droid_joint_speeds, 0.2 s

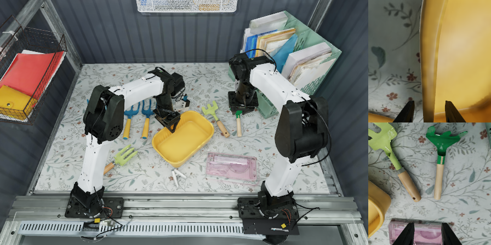R joints 15 100 86 -72 2 15, 324 -223 139, 8 0 -100, -1 -100 0, 31. L joints -35 128 104 -74 9 12, 309 50 50, -19 -7 -98, -71 -68 18, 36. Camera -196 -37 840, 56 3 -83, 1 -100 -3

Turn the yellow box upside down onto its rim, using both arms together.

[0.00, 0.00, 0.00, 0.00, 0.00, 0.00, 0.65, -0.02, -0.01, -0.19, 0.19, -0.01, -0.02, 0.60]
